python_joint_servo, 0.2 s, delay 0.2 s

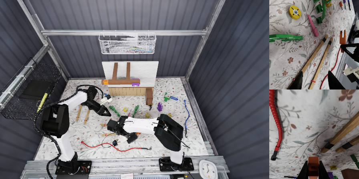R joints 66 108 74 -64 15 -51, 166 -46 55, 18 -23 -96, 88 47 5, 15. L joints -11 109 77 -61 46 32, 305 122 99, -18 -69 -70, -60 -49 63, 40. Camera -131 -53 891, 64 -2 -77, -2 -100 0
right.servo_j([1.147, 1.877, 1.285, -1.113, 0.265, -0.887])
right.gripper.move(0.015)
left.servo_j([-0.194, 1.905, 1.343, -1.065, 0.795, 0.553])
left.gripper.move(0.040)

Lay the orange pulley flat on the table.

right.servo_j([1.151, 1.923, 1.282, -1.151, 0.279, -0.890])
right.gripper.move(0.000)
left.gripper.move(0.041)
